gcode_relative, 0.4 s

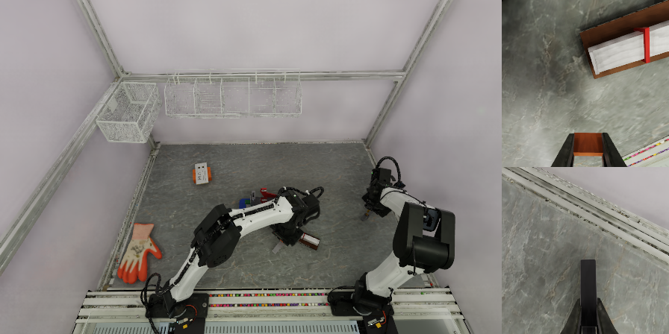R 339 -468 47, 25 -46 -85, -87 -50 1, 14. L 198 -63 59, -5 1 -100, -70 -71 3, 25. Camera -118 54 881, 63 0 -78, -1 -100 -1

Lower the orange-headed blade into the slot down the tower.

T1 G91 G1 X7.5 Y26.8 Z-1.4 A-0.4 B-0.6 C10.9 S0.0
T2 G91 G1 X14.3 Y9.8 Z47.3 A-8.5 B-4.5 C-5.0 S0.0
